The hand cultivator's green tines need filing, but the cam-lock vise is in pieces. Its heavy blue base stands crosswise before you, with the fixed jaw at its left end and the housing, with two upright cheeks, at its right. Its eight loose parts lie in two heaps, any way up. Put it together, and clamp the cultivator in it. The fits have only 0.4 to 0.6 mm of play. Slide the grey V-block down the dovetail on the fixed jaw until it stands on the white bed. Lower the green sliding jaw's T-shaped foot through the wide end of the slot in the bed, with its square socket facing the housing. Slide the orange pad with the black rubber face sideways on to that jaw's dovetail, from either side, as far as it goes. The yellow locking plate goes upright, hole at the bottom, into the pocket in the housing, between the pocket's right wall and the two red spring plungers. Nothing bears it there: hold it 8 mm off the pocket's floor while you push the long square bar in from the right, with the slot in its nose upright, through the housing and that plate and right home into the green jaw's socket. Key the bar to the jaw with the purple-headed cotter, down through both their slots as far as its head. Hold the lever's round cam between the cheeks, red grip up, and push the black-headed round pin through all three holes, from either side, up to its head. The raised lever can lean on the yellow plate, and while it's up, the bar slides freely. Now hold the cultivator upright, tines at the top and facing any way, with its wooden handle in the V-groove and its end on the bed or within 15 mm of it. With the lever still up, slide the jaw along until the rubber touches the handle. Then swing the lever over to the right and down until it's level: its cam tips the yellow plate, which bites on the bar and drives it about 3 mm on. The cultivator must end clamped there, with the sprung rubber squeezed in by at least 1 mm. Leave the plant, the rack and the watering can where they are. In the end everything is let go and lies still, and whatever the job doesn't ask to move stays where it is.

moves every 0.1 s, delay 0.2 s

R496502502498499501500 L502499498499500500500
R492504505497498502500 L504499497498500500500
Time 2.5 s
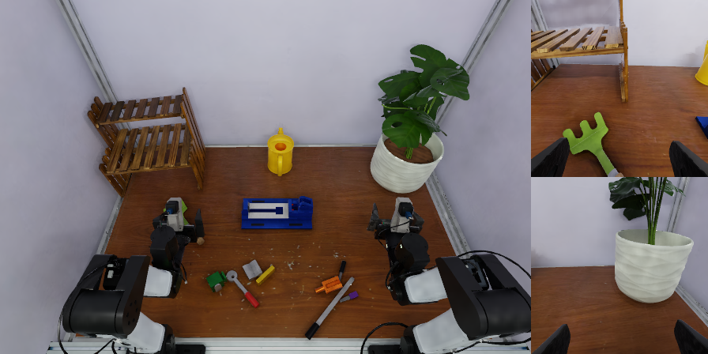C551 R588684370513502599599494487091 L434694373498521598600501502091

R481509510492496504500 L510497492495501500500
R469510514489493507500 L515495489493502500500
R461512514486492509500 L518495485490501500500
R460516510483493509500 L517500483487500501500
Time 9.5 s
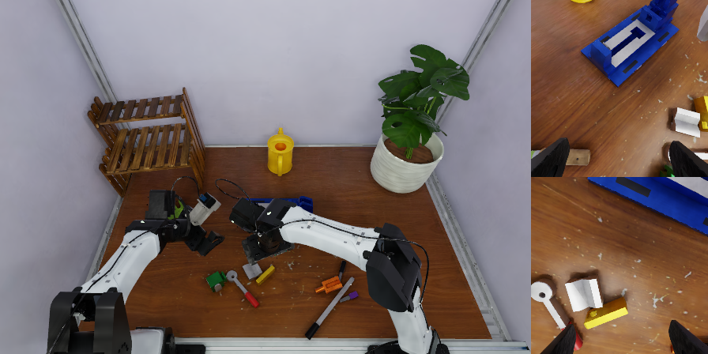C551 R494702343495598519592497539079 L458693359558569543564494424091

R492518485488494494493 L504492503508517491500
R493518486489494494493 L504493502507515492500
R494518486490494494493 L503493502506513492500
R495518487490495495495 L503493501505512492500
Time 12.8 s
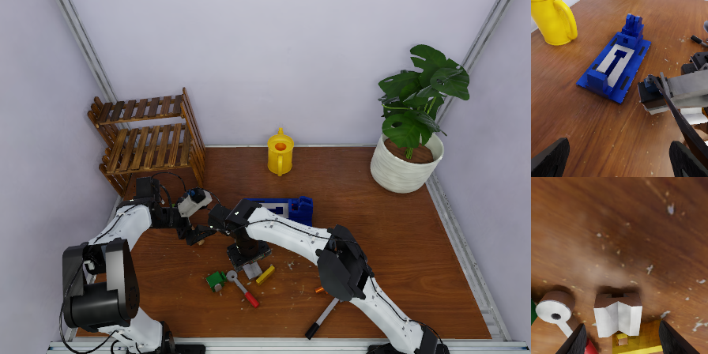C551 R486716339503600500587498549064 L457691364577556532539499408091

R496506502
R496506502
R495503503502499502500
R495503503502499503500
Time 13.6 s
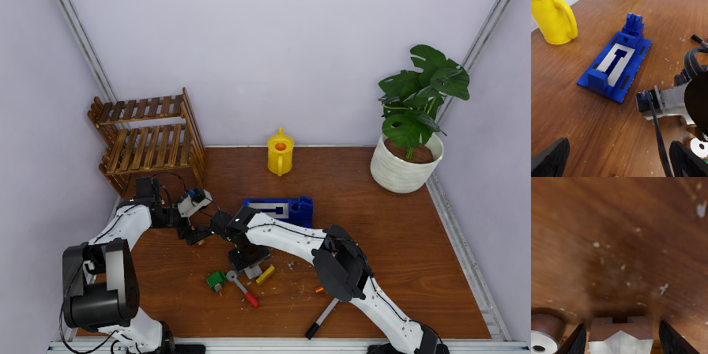C551 R485721339502600500586498550064 L457691364576556532540499408091

R498502501
R498502501
R498502501
R498502501
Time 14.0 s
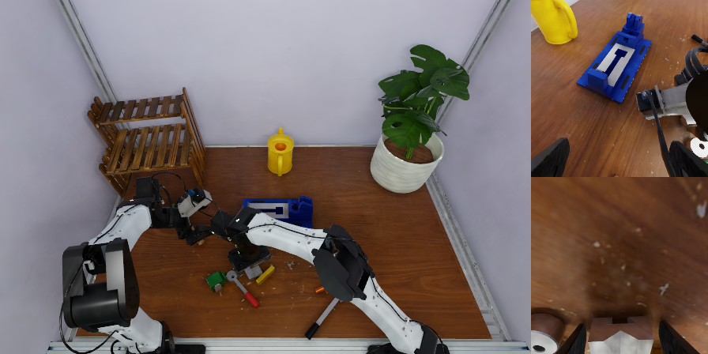C551 R485721339502600500586498550064 L457691364576556532540499408091

R498502501
R498502501
R498502501
R499501501
R499502500
R500501500
hold
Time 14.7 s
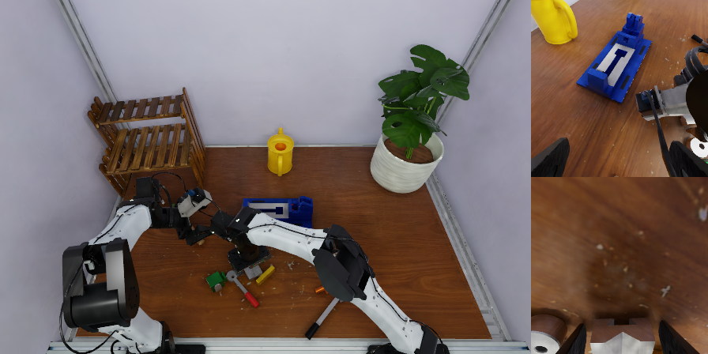C551 R485721339501600501586499551064 L457691364576556532540499408091

R500501500500501499460
R500501500500501499460
R501501500499501499460
R502501500499500499460
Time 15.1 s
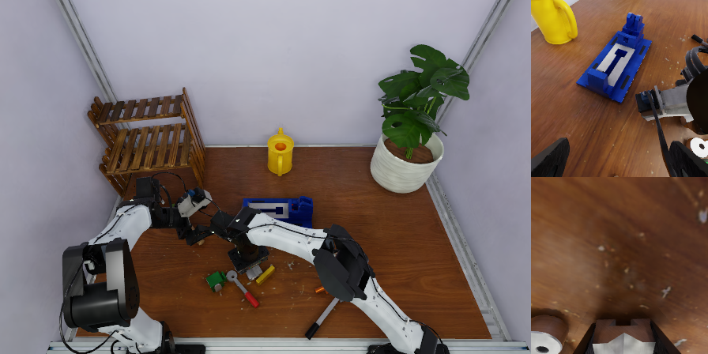C551 R484721339500600501586500551044 L457691364576556532540499408091

R501501500499500499460
R501494500
R500486500
R500479500
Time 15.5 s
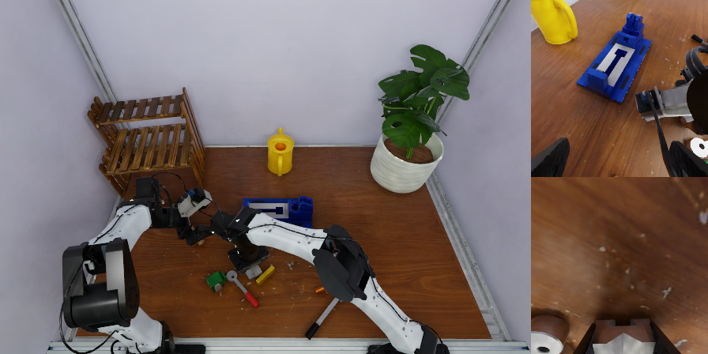C551 R484721339500600501586499551044 L457691364576556532540499408091

R501473499
R503479498
R505487497
R506492497
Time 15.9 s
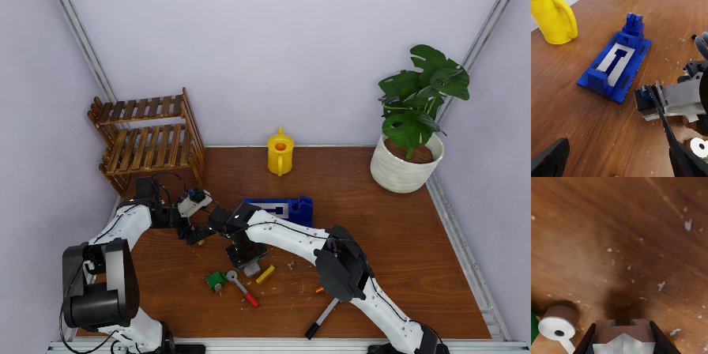C551 R483716340498600502586500551044 L457691364576556532540499408091

R505493497
R503493498
R502493499
R502493499
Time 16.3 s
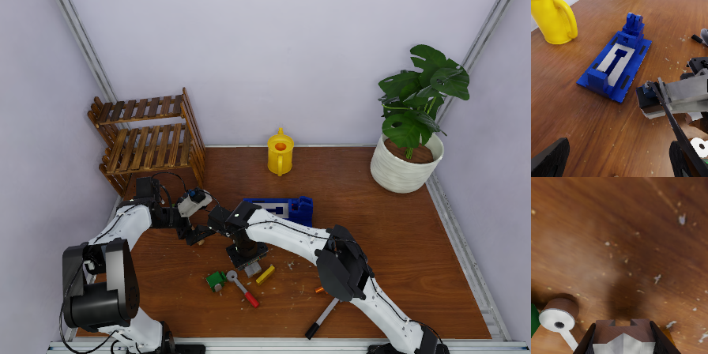C551 R484716340500600501586499551044 L457691364576556532540499408091

R500493500
R500495500
R500496501
R500497501
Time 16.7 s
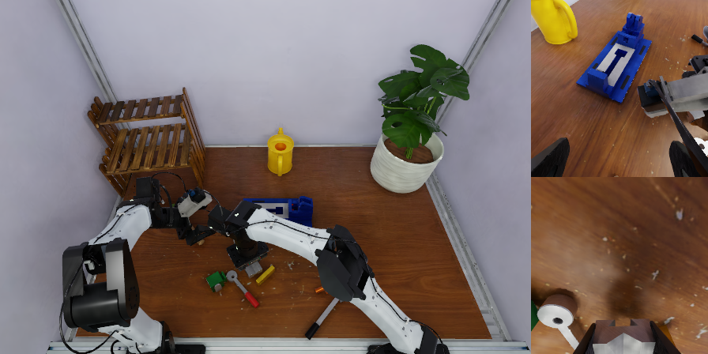C551 R484715339501600500586499551044 L457691364576556532540499408091

R500497501
R500497501
R500497501
R500497501
R500497501
R500497501
R500497501
R500498501
R500498501
R500496502499502502490
R500495504498504503490
R501491509495508506490
R502488514492513508490
R503484519490517511490
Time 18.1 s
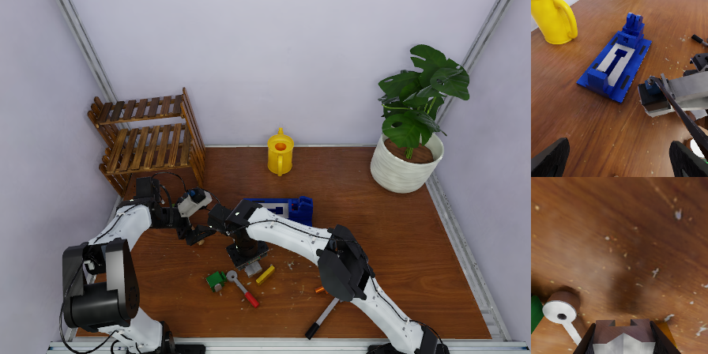C551 R484714339499600499587501549044 L457691364576556532540499408091

R502481520488519513490
R501481517487519514490
R499480515486519515490
R497479514485519516490
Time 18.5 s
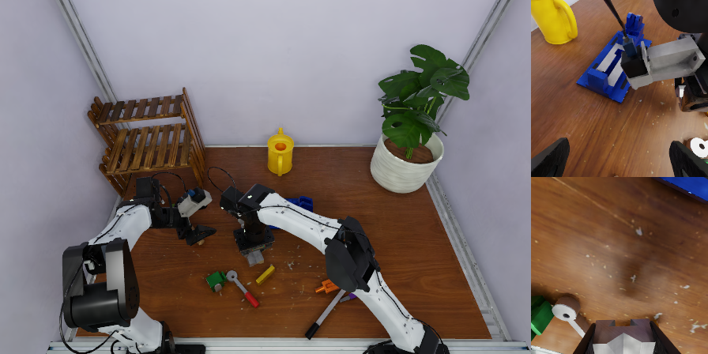C551 R487710346489599492593513533044 L457691364576556532540499408091

R496478515485519516490
R495478516486519517490
R496478516486520517490
R495478517486520517490 L503499500502500500500
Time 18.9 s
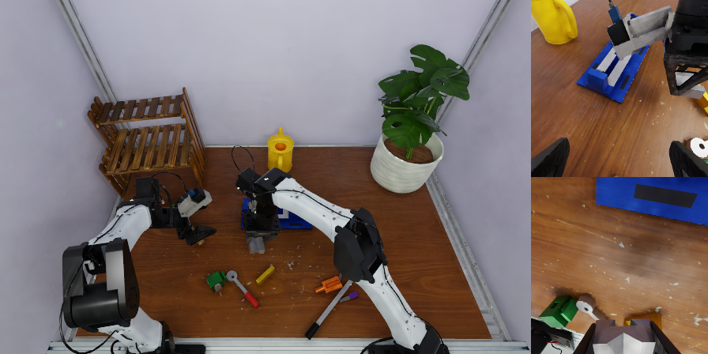C551 R489705353474595483595528511044 L457691364576556532540499408091

R495479517485519517490 L506498500503499501500
R494481518485519517490 L513494499507497503500
R494482518485519518490 L521493498511496506500
R494480519485520518490 L529489498515494507500
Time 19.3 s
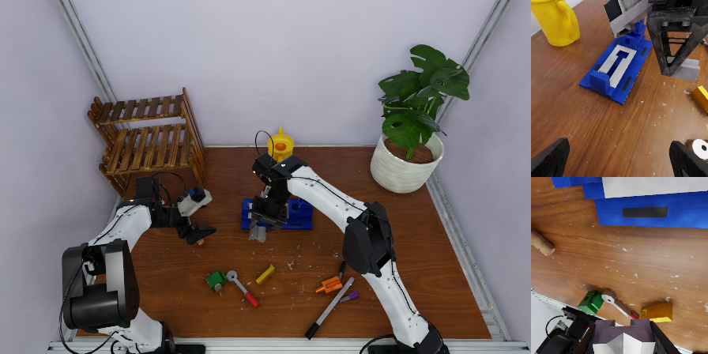C551 R491698359455587478589542483044 L458690364576556535540502409091

R494478520486520518490 L530486504519491508500
R493477521486520519490 L530483508521488508500
R493477522487519519490 L529481512522486508500
R493479520488517518490 L525481514522485507495
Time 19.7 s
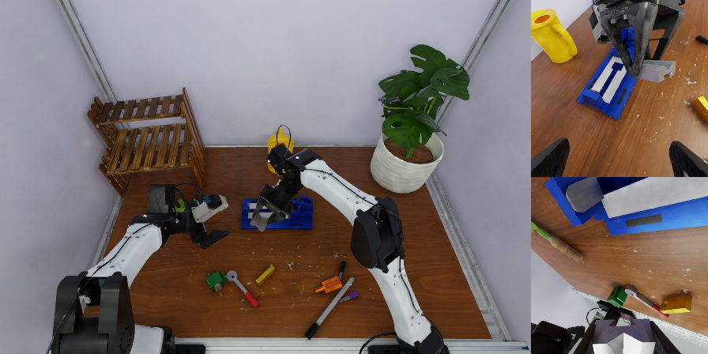C551 R492694365442578478579548461044 L468686361572555542540517410091

R493481518490514516490 L520483515521485506495
R493484515492511514490 L513485515518485504493
R492488510495506511490 L504489514513487503493
R492490507497504510490 L502490512512489502493
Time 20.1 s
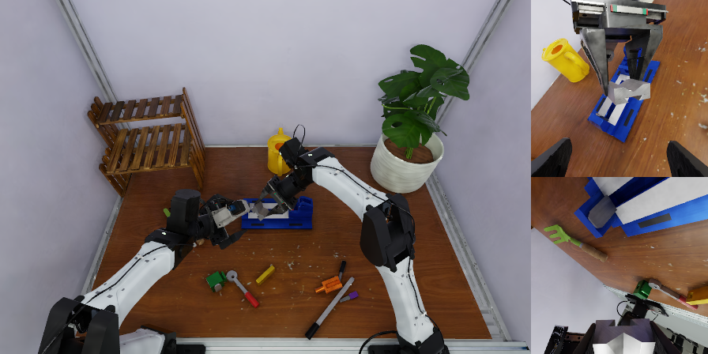C551 R492689370429568482563551442044 L480681360565551557543537418085

R493492505498502508490 L502490509511490501493
R495493504499502507490 L505491506510492501493
R496493505499502507490 L505491505509493501493
R497494505500501507490 L503491506509493501493
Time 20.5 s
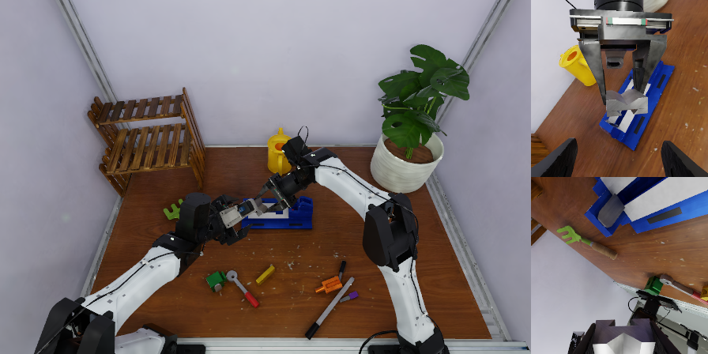C551 R491687372425564484557551436044 L483679362559547566548546425074

R496494505500501506490 L501493505508494500493
R496495504501500506490 L501493504508494500493
R496496503501499505490 L502493504507495500495
R496497502501499505490 L503492503507495500500
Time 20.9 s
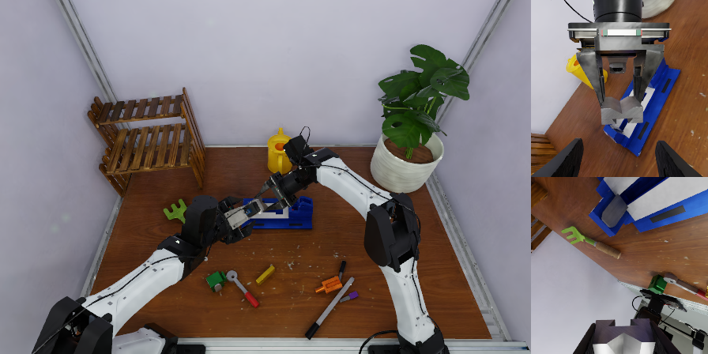C551 R491687372423562485555551434044 L485678362556544570549551429063

R496497502501499505490 L501493504506496499500
R497498502501499504490 L499494504505496499500
R498498502 L498495504504497499500
R499498501 L498496503504497499500
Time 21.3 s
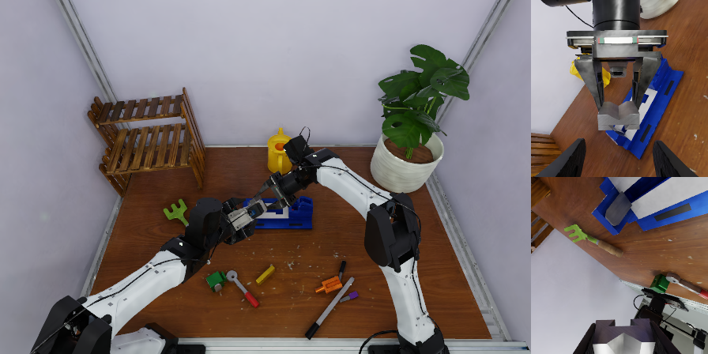C551 R491686373422560485554553434044 L486677362555543572549554431061

L499496503504498498500
L499496502504498498500
L499497502503498498500
L499498501
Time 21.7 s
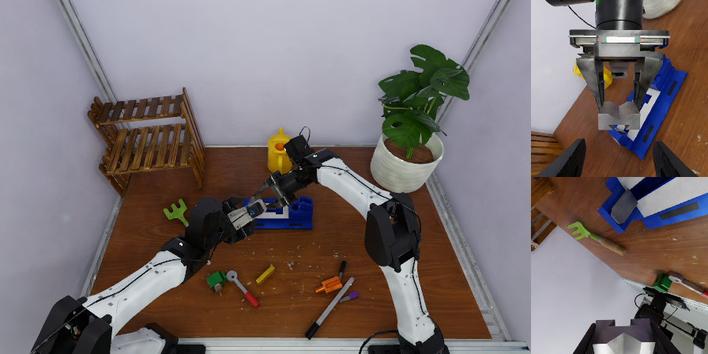C551 R490686373421559485553554435044 L486676363554542573550554433061

L500498501
hold
hold
hold
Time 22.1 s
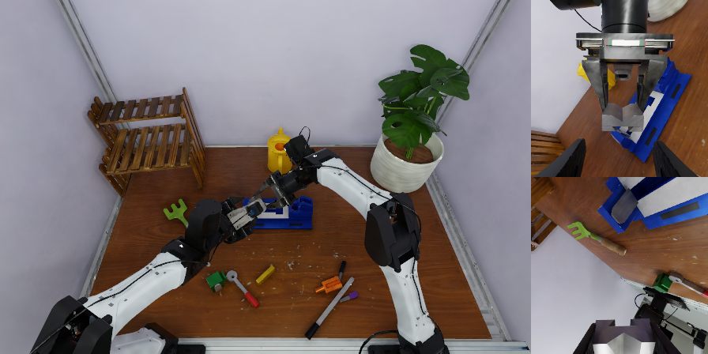C551 R490686373420559485553554435044 L486675363553539575552555435061

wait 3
L502503502
L504504505
L507507509500501499500
L509510513
L510509514500501498500
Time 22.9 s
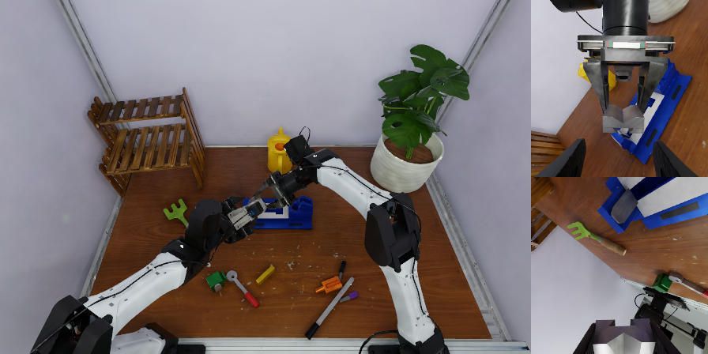C551 R490686373421559485553554435044 L486676363553538575552555435061

L509504513
L508499512
L509497512
L509497512
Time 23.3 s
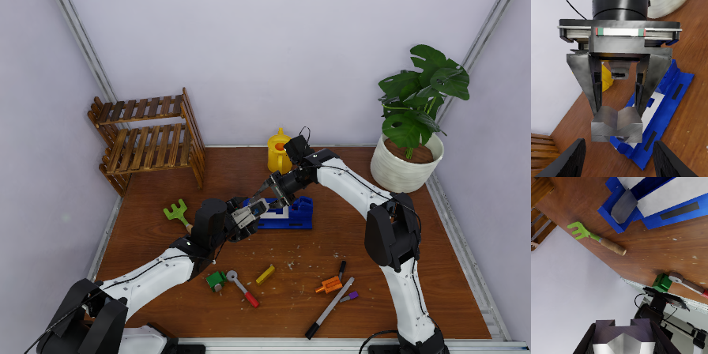C551 R490686373421559485553554435044 L488680366553540575552554434061

L509496512
L509495512
L508494510
L507493508
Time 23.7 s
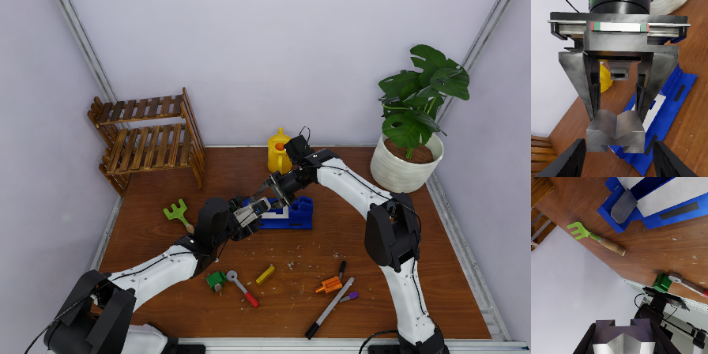C551 R490686373421559485553554435044 L489682368553540575552554434061

L506493506
L505494506
L505494506
L505495506
L504496504
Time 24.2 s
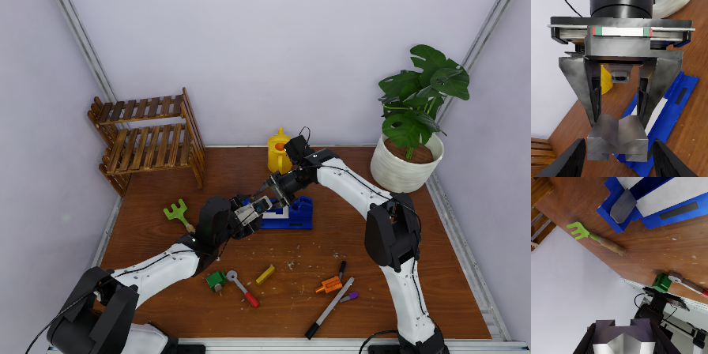C551 R491686373421559484553554435044 L490681369554539575552554434061

L502498502
hold
hold
hold
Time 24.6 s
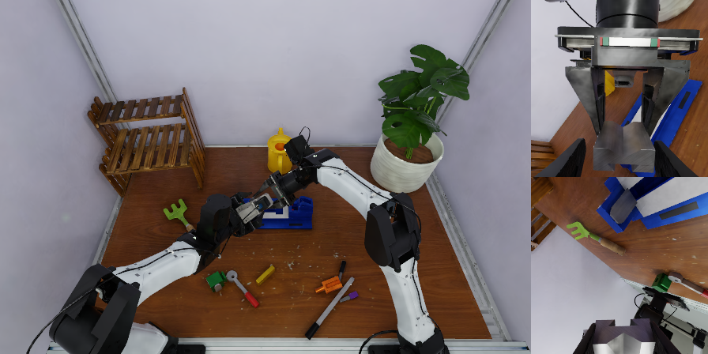C551 R491686373421559484553554435044 L491680370554538575553555435061

hold
L500500500500500500460
L500500500500500500460
L500499500500500500460
